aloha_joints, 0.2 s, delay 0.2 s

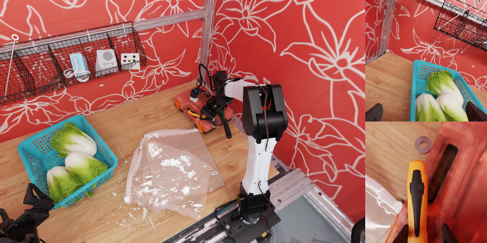R joints -18 113 82 -42 -19 -47, 426 -390 74, 39 22 -90, 52 -86 2, 38. L joints -15 37 10 25 -24 -21, 284 293 214, 99 15 -2, 15 -92 36, 94. Camera -88 2 742, 59 -32 -75, -47 -88 1
[-0.269, 0.650, 0.177, 0.442, -0.413, -0.367, 1.00, -0.321, 1.965, 1.432, -0.730, -0.324, -0.821, 0.41]

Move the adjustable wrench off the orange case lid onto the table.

[-0.269, 0.650, 0.177, 0.442, -0.413, -0.367, 1.00, -0.312, 1.967, 1.414, -0.732, -0.314, -0.810, 0.41]
